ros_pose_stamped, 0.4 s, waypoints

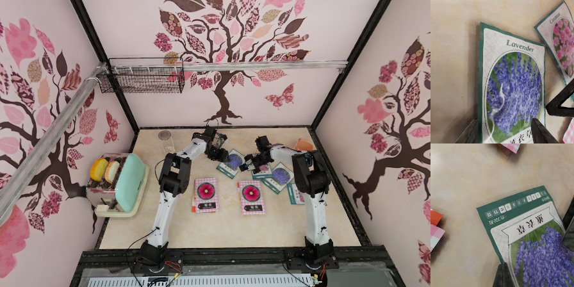R 418 -69 14, 0 71 -70, 82 41 41, 0. L 477 12 29, 8 -63 -77, -53 -68 50, 53. Camera -129 73 881, 65 -1 -76, -2 -100 -1
right_pose: {position: {x: 0.4178, y: -0.0689, z: 0.0141}, orientation: {x: -0.424, y: -0.820, z: -0.341, w: 0.177}}
right_gripper: {position: 0.0000}
left_pose: {position: {x: 0.4773, y: 0.0125, z: 0.0290}, orientation: {x: 0.908, y: -0.248, z: 0.128, w: 0.312}}
left_gripper: {position: 0.0528}

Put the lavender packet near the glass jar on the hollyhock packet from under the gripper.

right_pose: {position: {x: 0.4155, y: -0.0729, z: 0.0032}, orientation: {x: -0.434, y: -0.823, z: -0.322, w: 0.176}}
left_pose: {position: {x: 0.4680, y: 0.0070, z: 0.0549}, orientation: {x: 0.889, y: -0.221, z: 0.079, w: 0.393}}
left_gripper: {position: 0.0536}
